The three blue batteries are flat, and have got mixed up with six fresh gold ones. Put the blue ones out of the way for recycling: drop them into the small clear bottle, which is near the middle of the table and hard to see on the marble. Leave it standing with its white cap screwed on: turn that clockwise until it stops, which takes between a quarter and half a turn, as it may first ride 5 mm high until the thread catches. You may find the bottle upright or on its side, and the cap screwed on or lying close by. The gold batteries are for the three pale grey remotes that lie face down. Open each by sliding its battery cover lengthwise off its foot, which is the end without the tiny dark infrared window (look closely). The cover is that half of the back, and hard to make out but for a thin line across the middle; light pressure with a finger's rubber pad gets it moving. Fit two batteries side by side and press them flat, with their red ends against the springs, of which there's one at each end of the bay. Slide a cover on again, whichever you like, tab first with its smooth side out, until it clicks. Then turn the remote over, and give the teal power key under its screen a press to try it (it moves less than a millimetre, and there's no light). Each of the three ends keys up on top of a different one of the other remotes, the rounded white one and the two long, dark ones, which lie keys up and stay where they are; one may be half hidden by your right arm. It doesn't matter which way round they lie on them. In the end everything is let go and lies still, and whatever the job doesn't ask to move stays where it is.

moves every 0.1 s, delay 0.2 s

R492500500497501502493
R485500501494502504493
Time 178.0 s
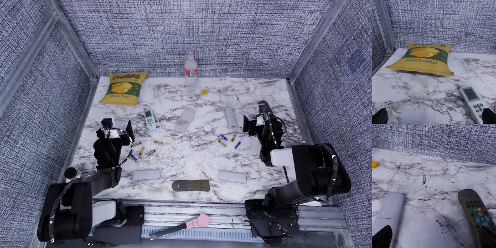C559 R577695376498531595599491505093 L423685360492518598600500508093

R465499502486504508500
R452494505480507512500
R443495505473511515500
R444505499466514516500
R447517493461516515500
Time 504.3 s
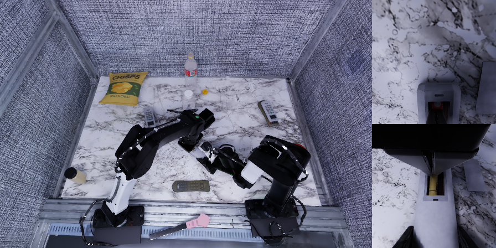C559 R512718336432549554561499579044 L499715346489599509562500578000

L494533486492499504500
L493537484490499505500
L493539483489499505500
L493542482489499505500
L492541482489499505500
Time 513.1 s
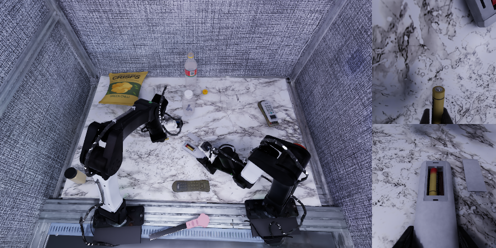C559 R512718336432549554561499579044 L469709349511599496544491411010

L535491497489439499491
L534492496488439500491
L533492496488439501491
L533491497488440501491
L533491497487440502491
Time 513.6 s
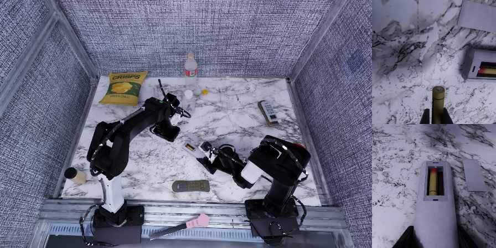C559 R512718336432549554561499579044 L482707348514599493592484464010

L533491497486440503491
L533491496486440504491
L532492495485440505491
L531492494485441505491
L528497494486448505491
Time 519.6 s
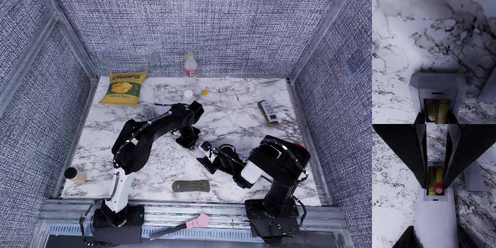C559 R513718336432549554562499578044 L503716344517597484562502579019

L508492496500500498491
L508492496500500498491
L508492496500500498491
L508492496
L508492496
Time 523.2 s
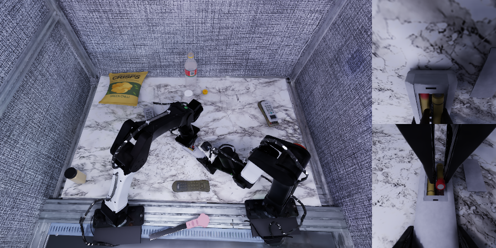C559 R512718336432549554562499579044 L503714346519597486561500579009

L498503501
L499503500
L499503500
L499503500
L499503500
L499503500
L499503500
L499503500
L499502500
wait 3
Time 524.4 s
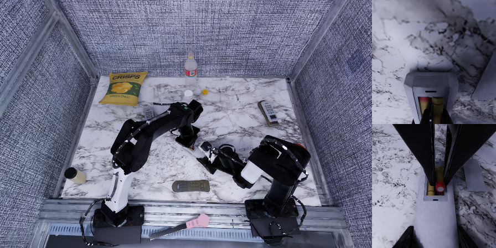C559 R512718336432549554562499579044 L503715345519597485561500579009

L499500500500500501514
L499500500500500501509
L499500500500500501507
hold
L502498498
L502498498
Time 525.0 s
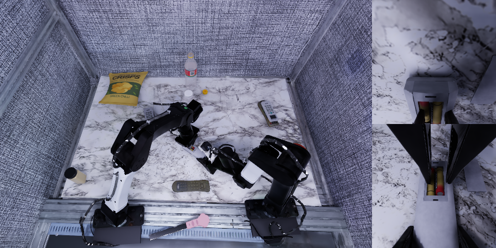C559 R512718336432549554562499579044 L502715346518597486561500579019

L502498498
L501498498
L501498498
L502494499
L502489499
L504489499
L507492497
L508497495500501499482
L508500495500500499482
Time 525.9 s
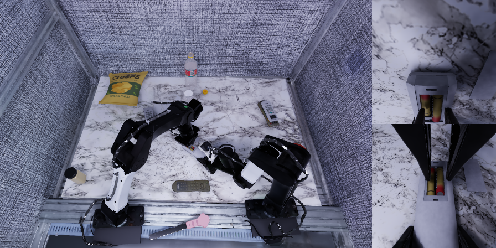C559 R512718336432549554562499579044 L502714346517597485561501579019

L508500496500500498495
L506500498
L504500499
L503500500
L503500500
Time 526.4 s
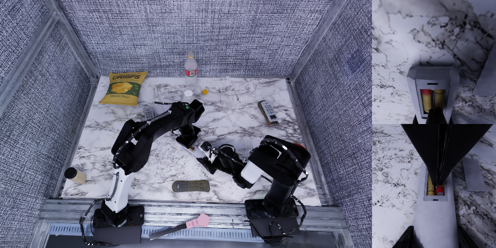C559 R512718336432549554562499579044 L503714345517597485562501579000

L503500500
L503500499
L502500499
L502499499
L502498500
L501498500
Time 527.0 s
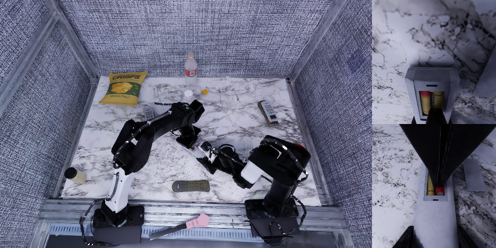C559 R512718336432549554562499579044 L504714345518597485561501579000

L501498500
L500498500
L500498500
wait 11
L500501501
L499504501
L498508501500500502500
L496512500
L494515500500500504500
L492520499499500505500
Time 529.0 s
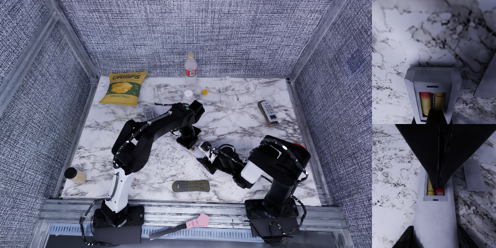C559 R512718336432549554562499579044 L504715344518597485561501579000

L490524498498500507500
L488529498497500508500
L486533497497500509500
L485536497497500510500
L483540496496500511500
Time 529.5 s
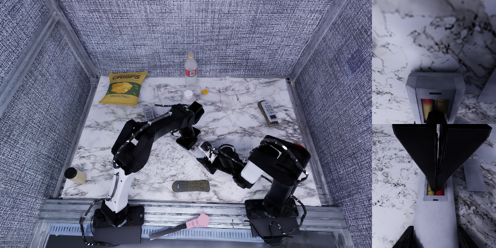C559 R512718336432549554562499579044 L503716344518597485561501579000

L482544495496500512500
L481543495496500512500
L481543495495500512500
L481543494495500513500
L481543494495500513500
L481543495495500513500
L481543495496500512500
L482543495496500512500
L482543495496500512500
L481543494495500513500
L483534495496500511500
L486526496496500509500
L490512498498500507500
L495498499499500504500
L496487505501500503500
L498476511503500503500
L494475535508501508500
L488479555512501514500
L482500555510501518500
L474525544505500521500
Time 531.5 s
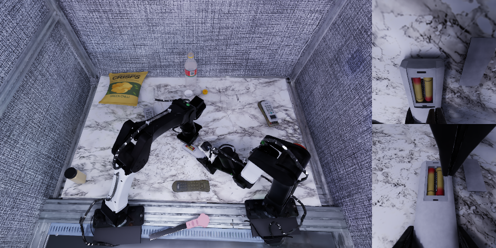C559 R512718336432549554562499579044 L506705353517598494562494579000

L471541522499500519540
L477542510498501514540
L485529504499501509527
L489521504499501506500
L492517506500501504500
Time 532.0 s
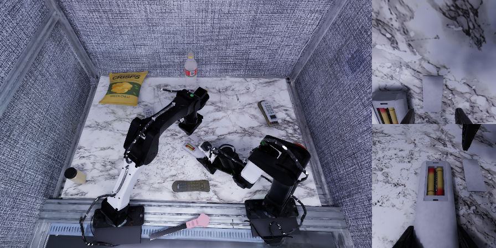C559 R512718336432549554562499579044 L503711363504600500562498579040

L493516506500501504500
L493515505499501504500
L492515504499501504500
L493514504499501504500
L495510504
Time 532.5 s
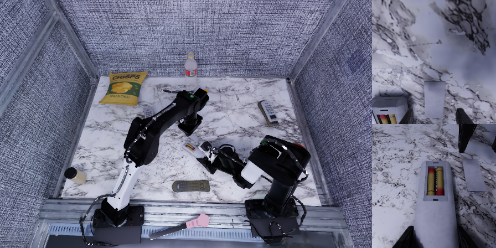C559 R512718336432549554562499579044 L502713363502600500562499578041

L497504503
L500499502
L501496502
L502496502
L502497502
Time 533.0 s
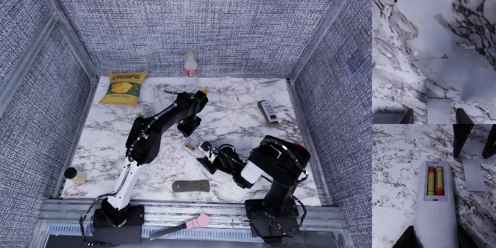C559 R512718336432549554562499579044 L500716364498600499563502578041

L501497501
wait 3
L501502499
L502505500
L502508500
L502511500
L501514499
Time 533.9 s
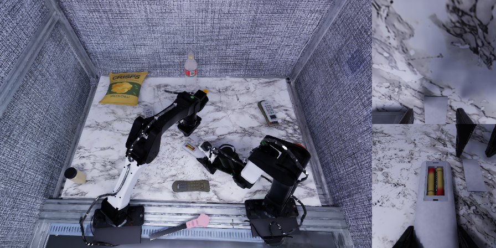C559 R512718336432549554562499579044 L500716365499600500563500578041

L500517498
L499517496
L499515495
L499512495
L499510495
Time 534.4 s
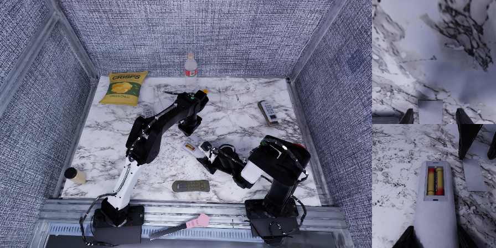C559 R512718336432549554562499579044 L501717366500600502563499578041

L498510495
L498510495
L499509495
L500506497
L500502498
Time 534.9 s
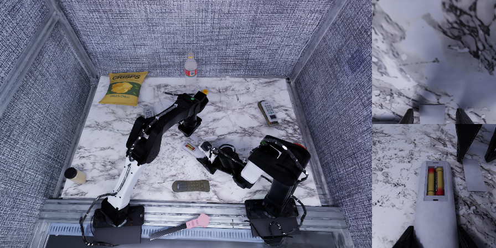C559 R512718336432549554562499579044 L501719365500600501563500578041

hold
hold
hold
hold
L501499500500501499471
L501499500500501499471
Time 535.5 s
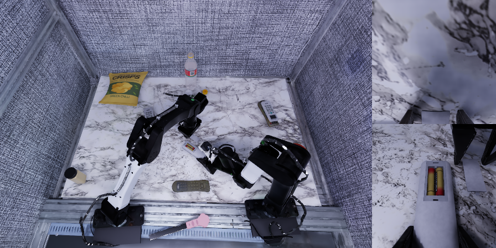C559 R512718336432549554562499579044 L500720365499600500563501578041

L501498500500501499484
L501499500500501499488
L501499500500501499488
L501499499500501499488
hold
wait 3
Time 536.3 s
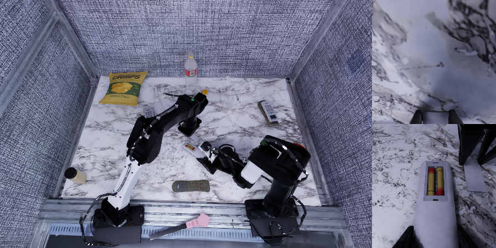C559 R512718336432549554562499579044 L500720365499600500563501578025

L500491500
L500483500
L495471490
L489459481500499500490
L481461470501498500490
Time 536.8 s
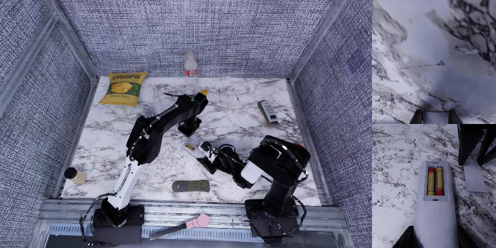C559 R512718336432549554562499579044 L500720364499600498564502577025

L476466464502497500490
L482482474503497499490
L492496490504497498490
L501500504505497498490
L503498507504497498490
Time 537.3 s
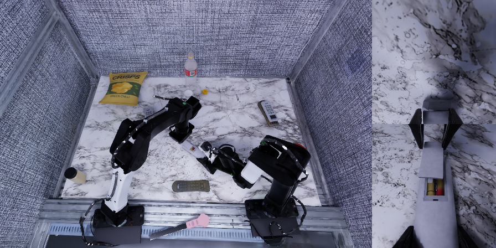C559 R512718336432549554562499579044 L491712351497600496563505577025

L504493508504497498490
L503492506503497499490
L502492505503497499490
L502492504502497499490
L501495504502498500490
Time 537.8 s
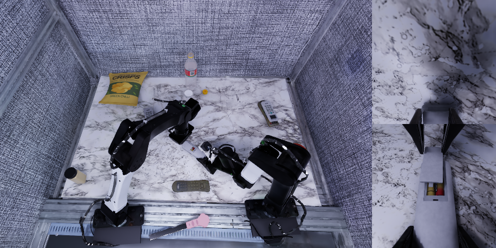C559 R512718336432549554562499579044 L491714352499600498563503578025

L501497504
L501500504
L501502504
L501502504
L500502502
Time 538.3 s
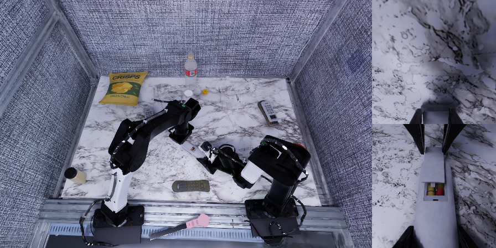C559 R512718336432549554562499579044 L492714352499600498561502579025

L499502501
L499502501
L499502500
L498502500
L498502500
L498502500
L498502500
L499502500
L499502499
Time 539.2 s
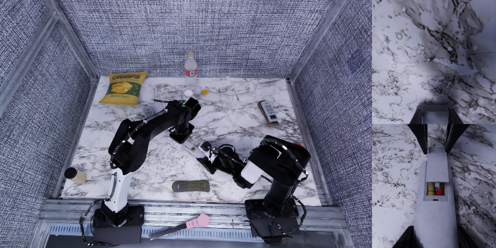C559 R512718336432549554562499579044 L492714353500600500561500579025

hold
hold
hold
hold
hold
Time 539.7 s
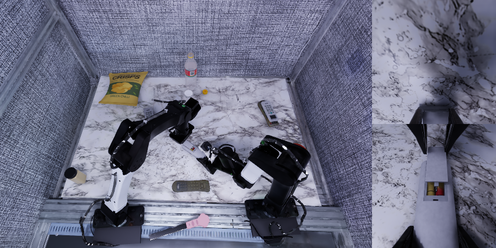C559 R512718336432549554562499579044 L492714353499600500561501579025

L495501503500500500521
L490502507500500500521
L487506510498500497515
L485509512496501493500
L486511510494501491500
L492513506493502490500
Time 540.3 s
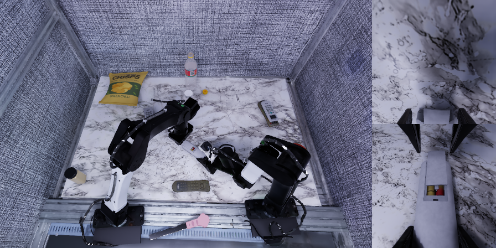C559 R512718336432549554562499579044 L490715354500600499561501580044

L500511501494503492460
L504509498495504494460
L504506497496503496477
L503505498497502497500
L502505499498502497500
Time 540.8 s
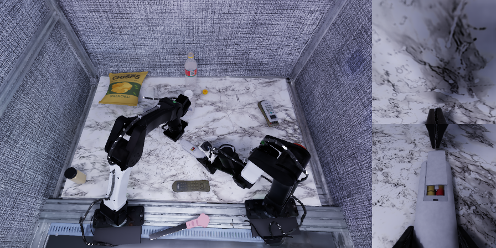C559 R512718336432549554562499579044 L487717357506600495560500580000

L501505499498502498500
L501504500
L500503500
hold
hold
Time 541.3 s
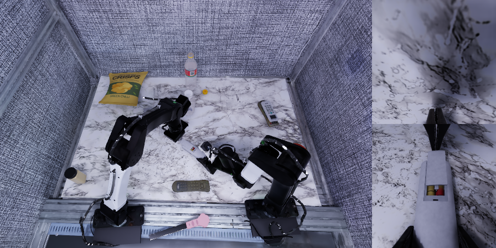C559 R512718336432549554562499579044 L487718356508599493562500579000

L500498501
L500498501
L500498501
hold
L500498501
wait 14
R500494501502500499490 L498492502
R501489501504500497490 L496486504501500501500
R502481502507500495490 L491479506502500502500
R502474503510500494490 L486475507501500503500
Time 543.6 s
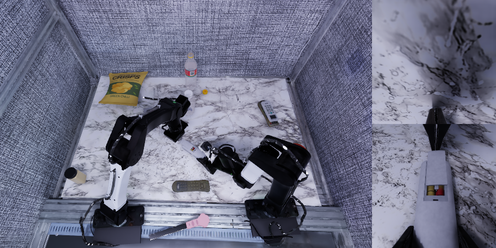C559 R513718336432550554562498579044 L487718357509599493562500579000

R501475503514500490490 L482476507501500503500
R501479503517501487490 L481477507501501503500
R501485503520501484490 L485485502500501503500
R502487505523502482490 L491490498500502503500
R502486508526503482490 L495493496500502502500
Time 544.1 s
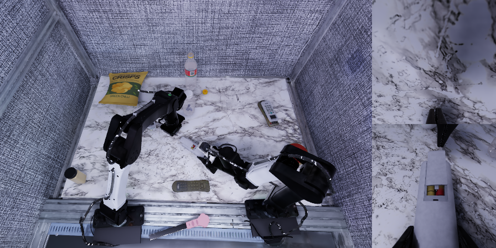C559 R513710335437549560558479579044 L483711362508599494560500580000

R501482510528503483490 L497493497501502502500
R500480511526503486490 L498493498
R499479511523504489490 L498493498
R498482511517504494490 L498494498
R497484510512503499490 L499496499
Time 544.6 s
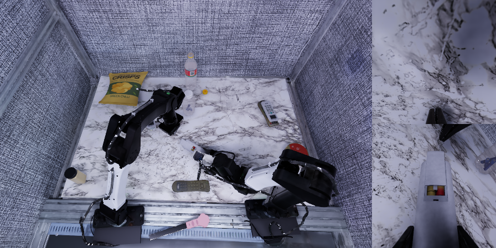C559 R514709335446547570548449571044 L482710361507600494560501580000

R497485509508503502490
R495486507506502503490 L500502498
R495489506499502507490 L500503499
R495491505494502511490 L500503499
R495494504486502516490 L500503499
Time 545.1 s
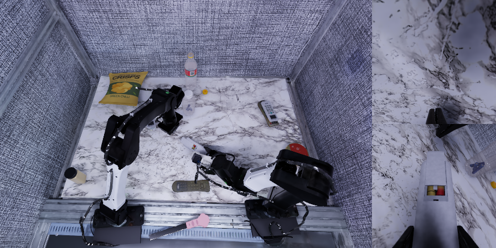C559 R514708336450543575546439565044 L481708361506600495561500579000

R495497503479501520490 L500502499
R494499501475500522490 L500502499
R492500498473499524490 L500502499
R490501495472498524490 L500502499
R490501494471498524490 L500502499
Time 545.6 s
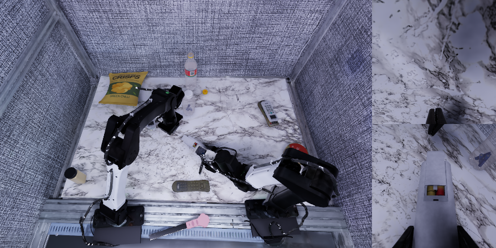C559 R516709338445547569556460572044 L481708361506600495561500579000

R489505494477498520490 L500502499
R488509493483497515490 L500502500
R488513493490497510490
R490511496495498508490
R491508499498499508490
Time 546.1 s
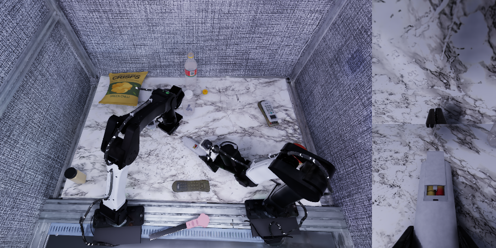C559 R515714337436553556562492578044 L481709361506600495561500579000

R493506499500499507490
R495503498500499506490
R498502497499499504490
R500501496498499502490
R500501496498499502490
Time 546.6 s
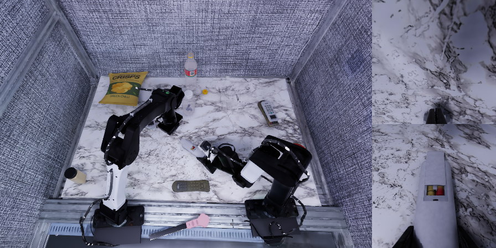C559 R513718337433550555562496578044 L481709361506600495561500579000

R500501496497499502490
R500501496497499502490
R499501497
R500501498
hold
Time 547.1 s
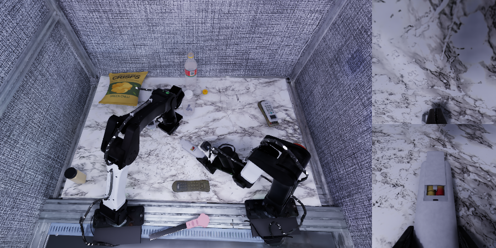C559 R512718336432550554561498579044 L481709361506600495561500579000

hold
hold
hold
L504505497499500499500
L509510493
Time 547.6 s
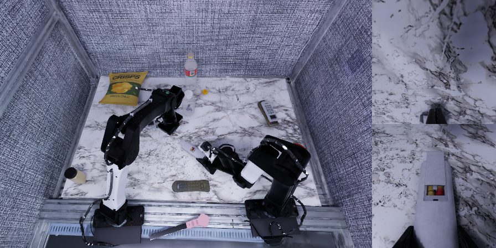C559 R512718336431549553561499579044 L481709361506600495561500579000

L513517489498500497500
L517523485497499497500
L516523488498499497500
L514521493499498497500
L509516497
L505510499
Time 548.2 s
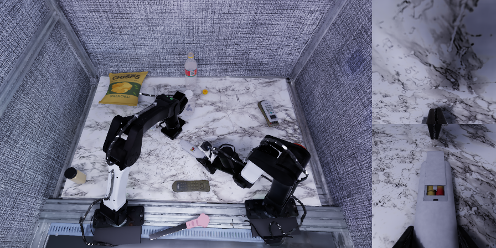C559 R512718336431549553561499579044 L484715357507599493562501578000

L503506499
L502504498
L502504497
L501504497
L501503497
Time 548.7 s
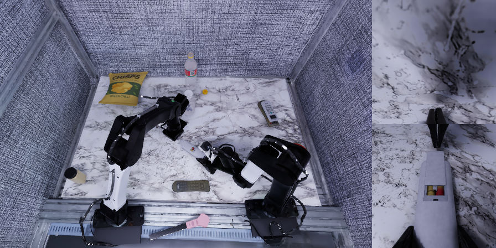C559 R512718336431549553561499579044 L486717357509599494561500579000

L501503498
L501502498
hold
hold
hold
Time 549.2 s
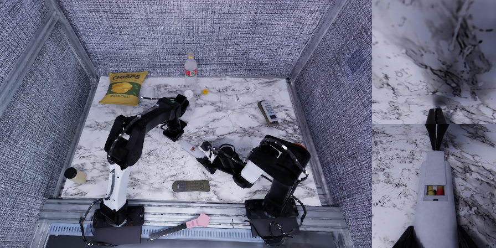C559 R512718336431549553561499579044 L486718356509599492560500580000

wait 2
L503499498
L506499496
L510498494
L512498493500500499500
L511497494
L511497494
L507496497
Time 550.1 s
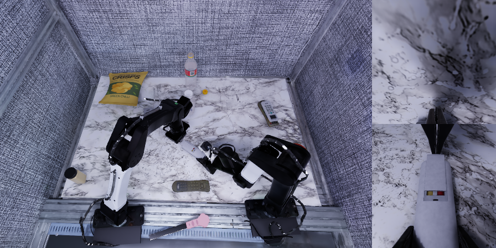C559 R512718336431549553561499579044 L489718354509599492561501579000

L504496498
R497494502502500502490 L510495493498501496500
R494488504504500504490 L516494488496503494500
R489478508507500507490 L525493480493504491500
R484469511509499510490 L533491473491505488500
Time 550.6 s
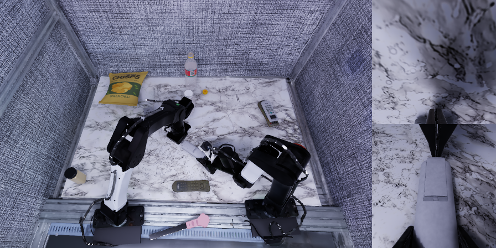C559 R512718336431549553561499579044 L491718353509599492560501580000

R481463514511499512490 L541490465488506484500
R478457516512499514490 L549488458485508481500
R478458516512499514490 L551488456484508480500
R478458516512499514490 L556486451483509478500
R478458516512499514490 L555486452483508478500
R478458516512499514490 L555486452483508479500
R478458516512500514490 L555486452483508479500
R478458516512500514490 L555486452483509479500
R478458516513499514490 L555486452483509479500
R479458517512499514490 L555486452483509479500
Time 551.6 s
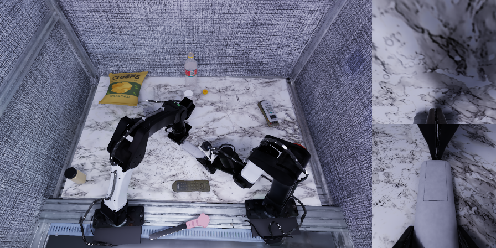C559 R512718336431549553561499579044 L492718353510599491560501580000

R478458516512499514490 L555486452483509479500
R478458516512499514490 L555486452483509479500
R481463514511500512490 L549487457485508481500
R483467513510500511490 L543488462486507483500
R489480508506500507490 L528491476491505488500
R496491503503500503490 L512494489496503494500
R498496502501500501490 L499485498501501501500
R500500500500500499490 L485477507507500508500
L478458504515500509500
L473438502524500507500
R499491500 L479430494531500494500
R499481499 L488433492536500481500
R497465499495504507490 L497446492537500472540
R494451500490509515490 L505454495537501467540
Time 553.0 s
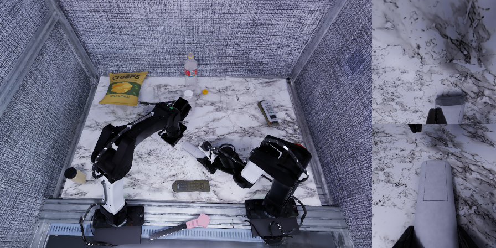C559 R513717336432551553561500579044 L483703346510599511561485578000

R492453501482515523490 L513454499537503463540
R490460499475518528490 L515448501538503461540
R490468498470519531490 L515442501539503459540
R490468498469520533490 L515438499540503459524
R489461501469520537490 L517435499540504458508
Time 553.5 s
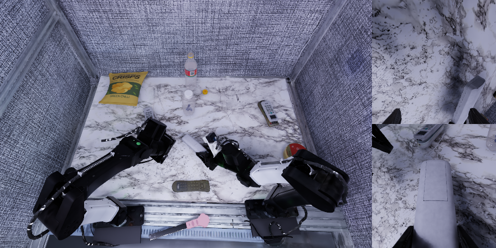C559 R512703336429544555569525568044 L480696335542582538550444566074

R488456502470519539490 L518433499540504458500
R487454503470518540490 L526436509537503463500
R487452502470517541490 L532437518534502467500
R486449502470516542490 L533442525528501475500
R486447503470515543490 L528447526523500481500
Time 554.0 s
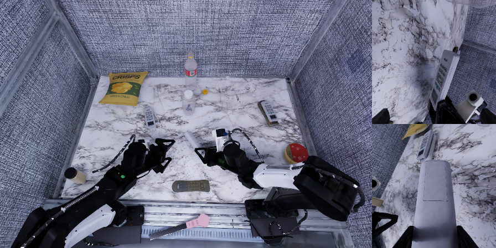C559 R510696334426538556560575528044 L485688331571540558517410541089

R486445503471514543490 L516448521520499485500
R487444503471513543490 L509451516517498488500
R489448502476510538490 L505453512515498490500
R490453503481508533490 L504459510513498492500
R492462503489505524490 L503463509512498493500
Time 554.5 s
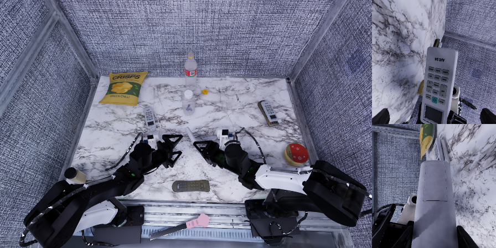C559 R507686334423528558527596489044 L492685335575528559509406534089

R494467502496503517490 L503464509512499493500
R495470502501502512490 L502467507511499493500
R495471502503502510490 L501476504508499495500
R495471502505501509490 L499487502505499498500
R494471502505501509490 L499495501
